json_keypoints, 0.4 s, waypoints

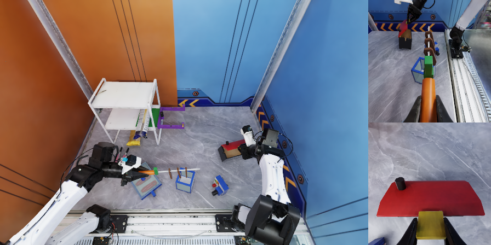R 307 -359 164, 62 17 -77, 26 -96 0, 32. L 151 97 231, 6 -92 -39, -100 -6 -2, 18. Camera -125 -63 879, 64 0 -76, -1 -100 -1
{"right": {"points": [232.2, -379.3, 256.5, 299.7, -334.0, 164.5, 313.4, -384.1, 164.5]}, "left": {"points": [143.5, 207.5, 277.1, 131.9, 96.0, 230.4, 169.4, 98.1, 231.1]}}

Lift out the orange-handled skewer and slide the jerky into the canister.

{"right": {"points": [211.6, -391.9, 219.5, 301.8, -353.7, 149.4, 307.6, -372.8, 149.3]}, "left": {"points": [152.4, 227.0, 248.8, 160.1, 121.9, 190.5, 179.8, 125.1, 190.7]}}
